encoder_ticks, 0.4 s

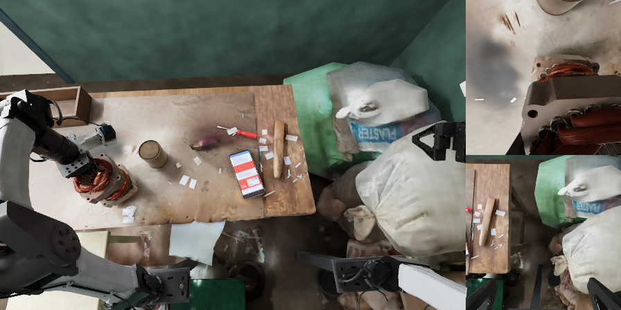R joints -12 77 98 -83 -7 -11, 280 -347 321, 48 2 -88, 2 -100 -2, 95. L joints 25 111 96 -79 0 79, 320 460 138, -4 -2 -100, -81 -58 5, 31. Camera 113 78 727, 35 -2 -94, -5 -100 0
1916,2922,3159,1104,1973,1923,95,2335,3308,3146,1154,2050,2951,31

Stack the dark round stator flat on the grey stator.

1916,2922,3159,1104,1973,1923,95,2337,3303,3112,1187,2049,2955,0
